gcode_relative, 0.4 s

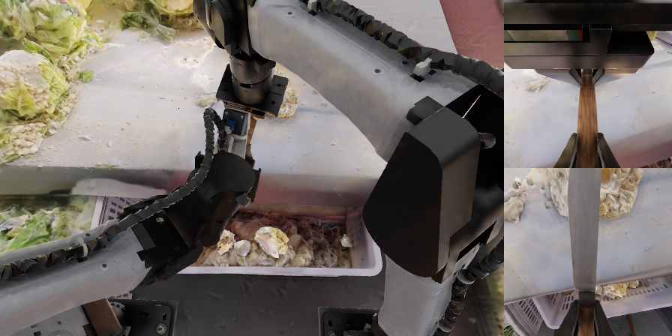R 359 3 138, 16 -2 -99, -26 -97 -2, 15. L 291 21 127, 87 -22 -44, -26 -97 -1, 20. Camera 49 -5 570, 42 1 -91, 4 -100 0

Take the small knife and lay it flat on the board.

T1 G91 G1 X-0.1 Y-1.6 Z1.4 A0.0 B0.0 C0.0 S2.5
T2 G91 G1 X0.0 Y0.0 Z0.0 A0.0 B0.0 C0.0 S10.9
